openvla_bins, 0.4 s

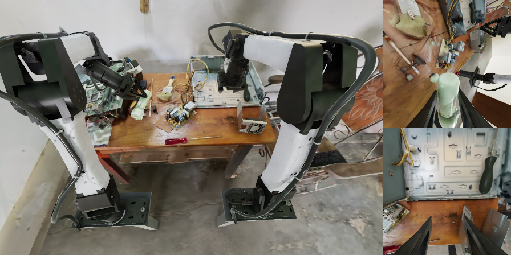R 151 -157 664, 2 29 96, 100 -5 0, 54. L -192 -118 603, 72 41 56, 66 -13 -74, 35. Camera 560, 2 -58 -81

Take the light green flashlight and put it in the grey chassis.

95 138 106 135 113 134 168 164 117 135 110 145 100 0
